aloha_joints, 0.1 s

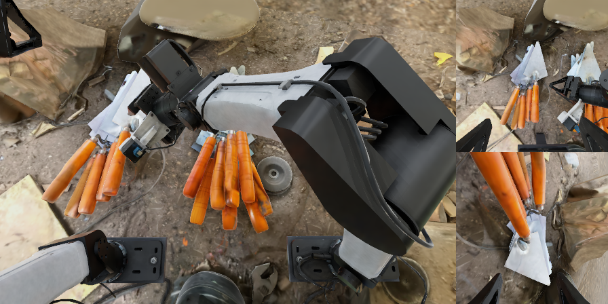R joints 47 116 68 -2 -25 -93, 281 179 161, 8 71 -70, 49 58 65, 60. L joints 13 77 97 -85 7 11, 272 271 423, 44 -2 -90, 0 -100 2, 95. Camera 59 -4 667, 29 0 -96, -1 -100 0
[0.233, 1.344, 1.696, -1.479, 0.122, 0.196, 1.00, 0.819, 2.027, 1.185, -0.038, -0.440, -1.627, 0.63]

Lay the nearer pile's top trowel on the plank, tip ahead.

[0.233, 1.344, 1.696, -1.479, 0.122, 0.196, 1.00, 0.863, 1.848, 1.266, -0.565, -0.161, -1.124, 0.63]
